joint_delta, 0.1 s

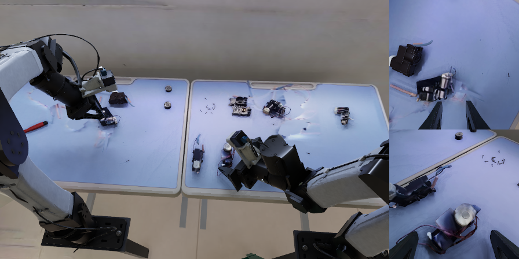R joints 47 92 14 44 -5 -3, 217 -53 22, 49 66 -57, 80 -60 -1, 91. L joints 15 99 69 -61 22 76, 306 326 87, 9 -36 -93, -88 -47 10, 31. Camera -79 1 727, 47 7 -88, 8 -100 -4

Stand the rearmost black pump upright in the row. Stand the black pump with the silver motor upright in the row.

R413334521304429433501 L502492539460488502501
